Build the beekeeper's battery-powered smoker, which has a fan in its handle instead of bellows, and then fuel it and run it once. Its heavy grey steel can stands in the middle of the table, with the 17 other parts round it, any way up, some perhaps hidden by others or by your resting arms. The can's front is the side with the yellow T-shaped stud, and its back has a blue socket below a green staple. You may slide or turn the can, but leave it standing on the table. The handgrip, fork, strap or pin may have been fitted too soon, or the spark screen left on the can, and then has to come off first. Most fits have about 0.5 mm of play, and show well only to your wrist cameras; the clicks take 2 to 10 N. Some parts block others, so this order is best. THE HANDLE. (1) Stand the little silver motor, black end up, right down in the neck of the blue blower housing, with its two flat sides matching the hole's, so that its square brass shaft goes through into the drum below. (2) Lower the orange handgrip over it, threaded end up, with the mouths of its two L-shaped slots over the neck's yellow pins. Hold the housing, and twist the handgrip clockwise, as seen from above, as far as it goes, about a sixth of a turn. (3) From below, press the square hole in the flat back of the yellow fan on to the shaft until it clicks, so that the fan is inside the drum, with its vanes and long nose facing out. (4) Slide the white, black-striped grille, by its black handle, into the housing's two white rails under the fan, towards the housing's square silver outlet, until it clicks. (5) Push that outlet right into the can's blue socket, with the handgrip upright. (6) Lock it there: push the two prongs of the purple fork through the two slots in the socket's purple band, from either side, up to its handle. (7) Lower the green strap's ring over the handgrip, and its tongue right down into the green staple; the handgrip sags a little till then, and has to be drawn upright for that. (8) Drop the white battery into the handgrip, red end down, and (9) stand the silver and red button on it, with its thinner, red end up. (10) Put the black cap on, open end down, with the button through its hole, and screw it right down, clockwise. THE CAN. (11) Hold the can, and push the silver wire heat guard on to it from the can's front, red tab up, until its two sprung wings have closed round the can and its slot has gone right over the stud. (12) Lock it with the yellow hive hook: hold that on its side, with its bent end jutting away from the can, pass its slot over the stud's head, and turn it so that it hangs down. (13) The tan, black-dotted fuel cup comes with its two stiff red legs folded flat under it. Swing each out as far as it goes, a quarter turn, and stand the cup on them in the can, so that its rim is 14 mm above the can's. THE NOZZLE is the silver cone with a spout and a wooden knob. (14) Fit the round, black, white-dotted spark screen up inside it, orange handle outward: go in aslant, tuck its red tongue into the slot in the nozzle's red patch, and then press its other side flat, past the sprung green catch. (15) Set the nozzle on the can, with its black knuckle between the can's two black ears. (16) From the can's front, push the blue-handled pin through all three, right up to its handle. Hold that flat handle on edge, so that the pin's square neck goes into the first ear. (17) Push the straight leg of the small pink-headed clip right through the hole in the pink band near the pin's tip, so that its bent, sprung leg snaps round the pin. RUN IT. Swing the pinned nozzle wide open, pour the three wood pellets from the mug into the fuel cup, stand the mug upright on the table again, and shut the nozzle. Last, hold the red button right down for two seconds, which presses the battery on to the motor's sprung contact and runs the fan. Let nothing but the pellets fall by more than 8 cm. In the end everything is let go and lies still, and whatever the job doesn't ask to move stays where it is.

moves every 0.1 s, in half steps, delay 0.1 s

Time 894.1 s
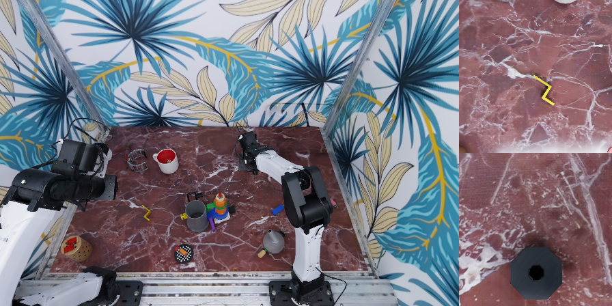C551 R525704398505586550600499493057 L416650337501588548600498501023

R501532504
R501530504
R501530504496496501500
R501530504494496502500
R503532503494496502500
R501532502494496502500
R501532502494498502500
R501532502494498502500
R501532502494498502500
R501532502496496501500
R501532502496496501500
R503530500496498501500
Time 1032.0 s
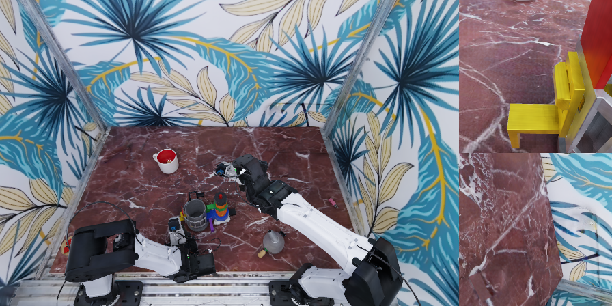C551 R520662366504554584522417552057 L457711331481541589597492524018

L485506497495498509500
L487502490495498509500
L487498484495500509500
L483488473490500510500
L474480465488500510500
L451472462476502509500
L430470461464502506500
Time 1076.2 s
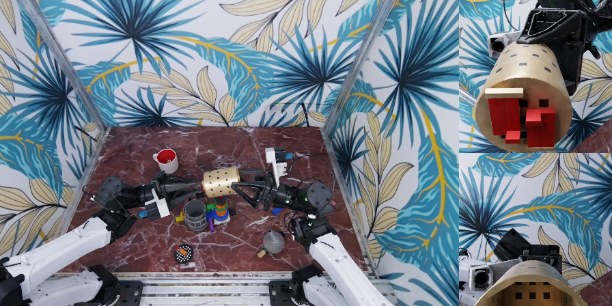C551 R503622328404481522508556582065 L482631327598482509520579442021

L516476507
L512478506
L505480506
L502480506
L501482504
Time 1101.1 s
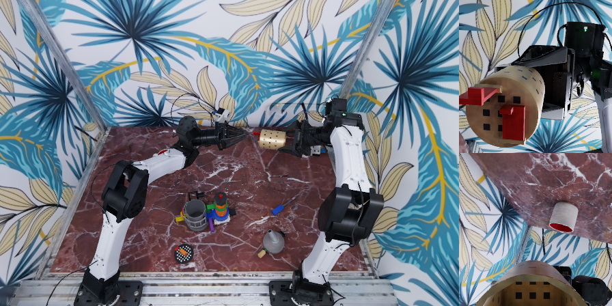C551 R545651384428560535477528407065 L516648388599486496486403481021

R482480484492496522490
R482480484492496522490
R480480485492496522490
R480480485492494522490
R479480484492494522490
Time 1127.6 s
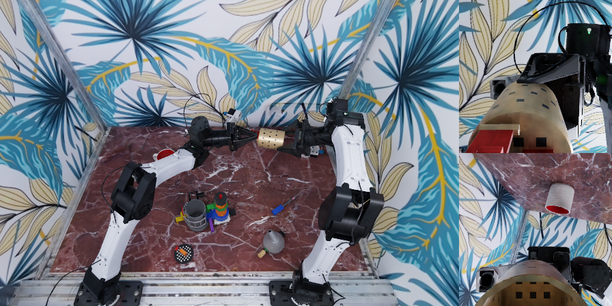C551 R543648382423554532477523405065 L526647386599485497485403481008

L487498506495468494500
L488498507495466494500
L488498507495464494500
L487498506495464494500
L485498507495464494500
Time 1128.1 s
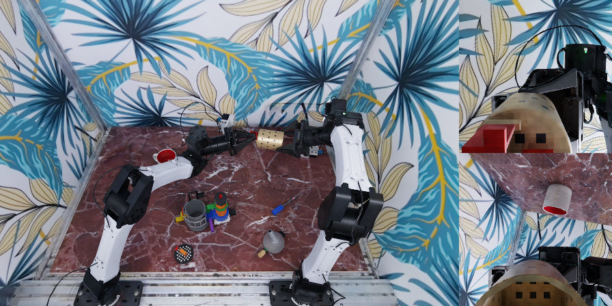C551 R543649382422555531478522405065 L524647386598482513484403481008

L484498505497464493500
L485500504498464494500
L484500503498464494500
L484500503496466495500
L483500501496466495500
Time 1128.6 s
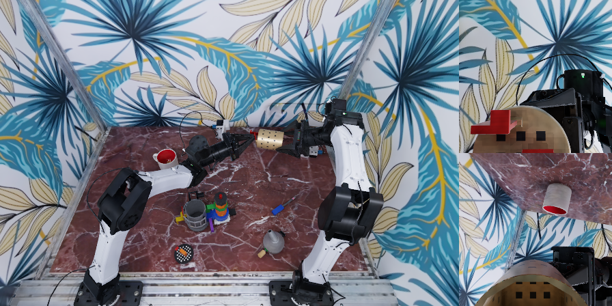C551 R543648381422555531478522405065 L523647386591478535484403481008

L482502499496466495500
L482502499496464495500
R503500503 L480504498498464494500
R503500503 L482504497498466494500
R503500503 L481504495498466494500
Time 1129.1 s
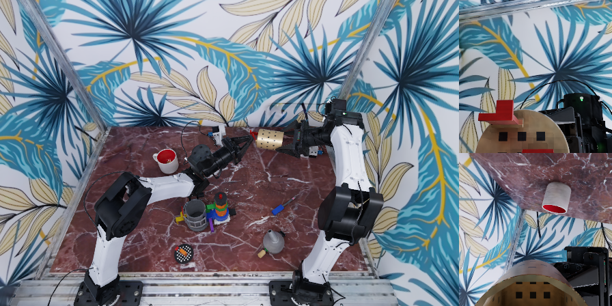C551 R542648381422554531478522405065 L521647385582476553484403480008

R504500505 L482504494496466495500
R504500505 L482506494496466495500
R504500505 L482506491495466497500
R504500505 L482506491495466497500
R504500505 L483506488495466497500
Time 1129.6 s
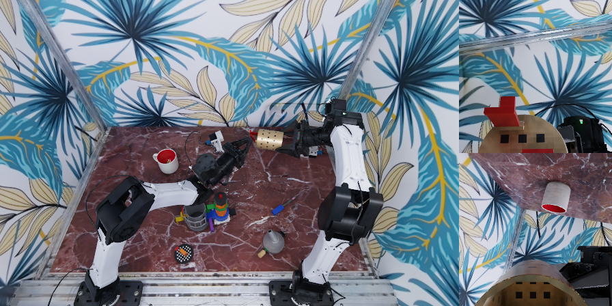C551 R542648381422554530478522405065 L520648384569474568484403479008

R505500506 L484508487496466495500
R505500506 L486508486496466495500
R505502506 L486508486496466495500
R508502507 L489510483495466494500
R509502508 L492512483495466494500
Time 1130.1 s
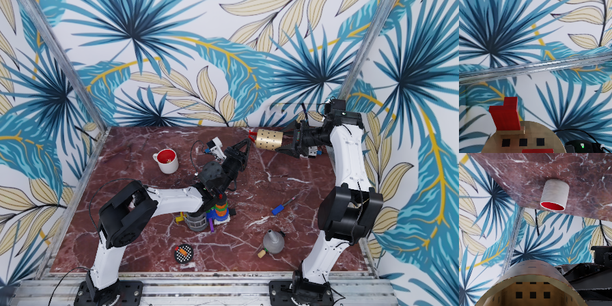C551 R542648381421554530478521405065 L519647383555474579485403479008

R510504510503504497490 L495512484495466494500
R513504510503506497490 L497512487495466494500
R514504511503506495490 L500514484497466493500
R514504511503506495490 L502514483495466491500
R514504511503506495490 L503514482495468491500
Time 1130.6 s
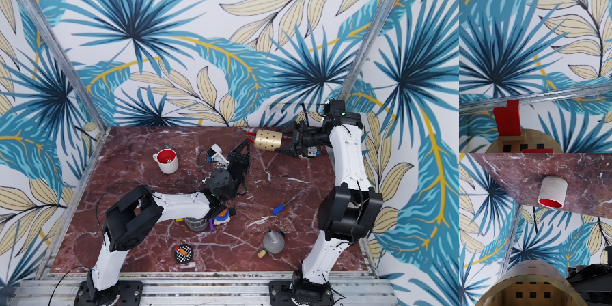C551 R541648380420553529479521404065 L518647381537475589487403478008

R514504511503506495490 L505514481495468491500
R514504511503506495490 L506514479495468491500
R516504510503506495490 L508514478495468491500
R515504509503506495490 L508514478496478495500
R513504510503506495490 L506514479497488497500
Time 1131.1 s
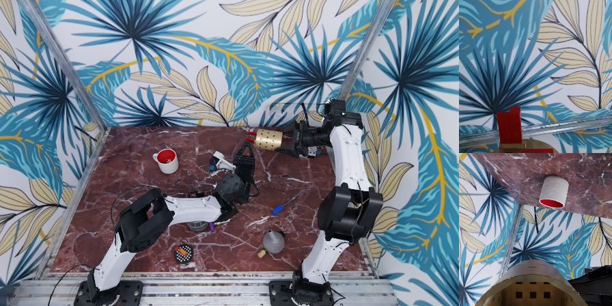C551 R541648381420552529479521405065 L517648380515475596487404477008

R512504508502506493490 L508514481
R513504510502506493490 L511514481
R515504509502506493490 L512514483
R515504509502506493490 L512514483
R515504509502506493490 L512516483
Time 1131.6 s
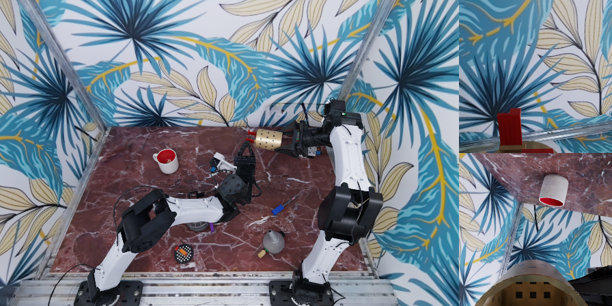C551 R541648380419552529479521405065 L517647380512475596488403477008

R515504509502506493490 L512516483
R515506509502506493490 L512516483
R515506509502506493490 L512516483
R515506509502506493490 L512516483
R515506509502506493490 L512516483
R513504510502506493490 L510514484
R514504511502506493490 L511514486
R513504510502506493490 L511514486
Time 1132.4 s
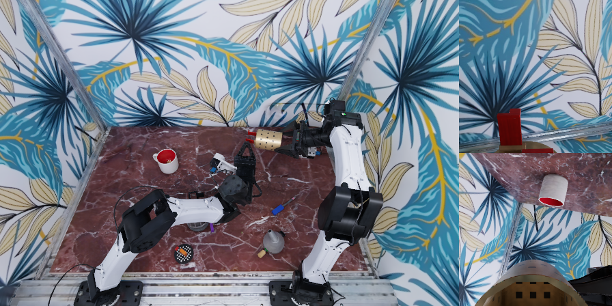C551 R541648380419552529479521404065 L517647380512475596488404477008

R513504510502506493490 L511514486
R514504511502506493490 L511514486
R513504510502506493490 L511514486
R513504510502506493490 L511514486
R513504510502506493490 L511514486
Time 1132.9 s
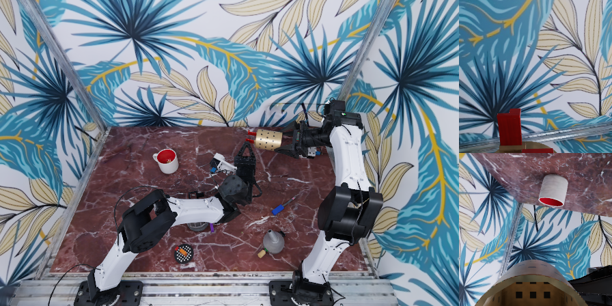C551 R541648380419552529479521404065 L517647380512475596488404477008

R513504510502506493490 L511514486
R513504510502506493490 L511514486
R514504511502506493490 L511514486
R513502510502506493490 L511512486
R513504510502506493490 L511514486
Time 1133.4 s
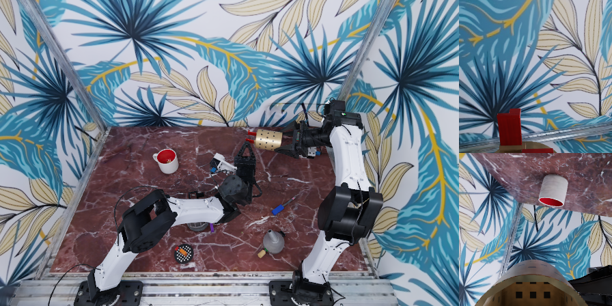C551 R541648380419552529479521404065 L517647380511475596488404476008

R514504511502506493490 L511514486
R514504511502506493490 L511512486
R513502510502506493490 L511512486
R514504511502506493490 L511514486
R514504511502506493490 L512514483
